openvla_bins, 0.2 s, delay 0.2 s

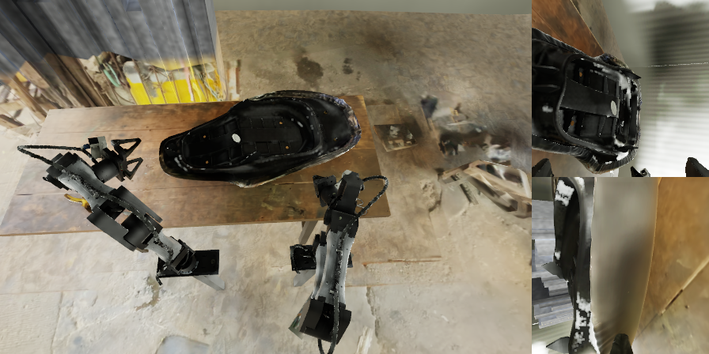R 170 4 939, -31 -52 80, 26 76 60, 0. L -396 -79 856, 57 -55 61, 29 -56 -78, 92. Camera 989, 0 -46 -89

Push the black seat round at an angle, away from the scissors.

125 129 127 128 129 128 0 128 128 128 128 128 128 255
